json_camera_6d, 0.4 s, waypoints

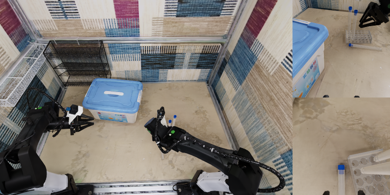R 78 171 823, 1 -4 100, 100 -8 -1, 30. L -268 116 745, 92 1 39, 26 74 -62, 25. Camera 886, 0 -63 -77
{"right": {"position": [0.078, 0.171, 0.823], "rotation": [-0.085, -0.996, -0.037, 0.996, -0.084, -0.013], "gripper": 0.030}, "left": {"position": [-0.268, 0.116, 0.745], "rotation": [0.298, -0.668, -0.682, 0.256, 0.744, -0.617], "gripper": 0.025}}

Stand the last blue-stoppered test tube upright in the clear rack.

{"right": {"position": [0.074, 0.216, 0.843], "rotation": [-0.092, -0.829, 0.552, 0.985, -0.155, -0.070], "gripper": 0.029}, "left": {"position": [-0.268, 0.115, 0.745], "rotation": [0.300, -0.667, -0.682, 0.254, 0.745, -0.617], "gripper": 0.025}}
